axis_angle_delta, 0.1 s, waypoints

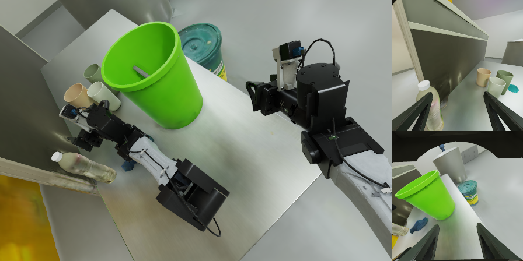R 320 214 285, 31 92 -26, 86 -38 -35, 69. L -90 606 294, -47 88 5, 88 47 0, 91. Camera 52 1 707, 14 53 -84, 65 -69 -32

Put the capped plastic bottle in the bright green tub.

right position: 0.0 0.0 -0.2; rotation: -0.31 0.95 0.09 0.3; gripper: 7.0
left position: -5.1 -3.4 -10.0; rotation: -0.17 -0.20 0.96 26.1; gripper: 9.2
